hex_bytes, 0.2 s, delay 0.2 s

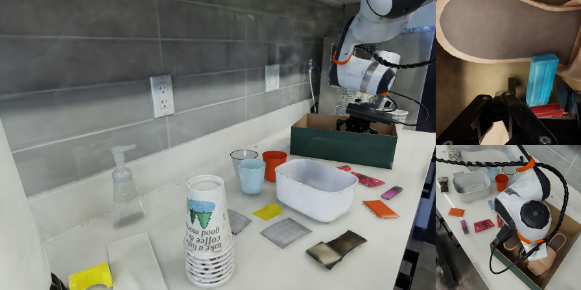R 475 350 946, -19 97 14, -88 -23 41, 45. Camera 373, -1 32 95, 100 4 0

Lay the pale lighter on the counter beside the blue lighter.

800800800800800800792
